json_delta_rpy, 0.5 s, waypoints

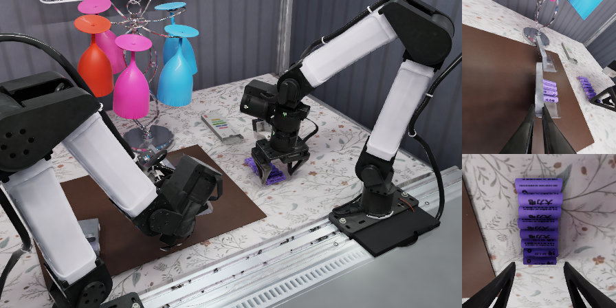R 193 -188 25, 16 -1 -99, -6 -100 0, 70. L 181 66 61, 84 -32 -44, -13 -91 40, 10. Camera -498 322 621, 74 -42 -54, -49 -87 0

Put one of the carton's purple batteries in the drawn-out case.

{"right": {"position": {"x": 0.7, "y": 0.0, "z": -3.5}, "rotation": {"roll": -0.1, "pitch": 0.6, "yaw": 0.0}}, "left": {"position": {"x": -0.1, "y": -0.1, "z": -0.1}, "rotation": {"roll": 0.1, "pitch": 0.0, "yaw": 0.0}, "grip": 0.05}}
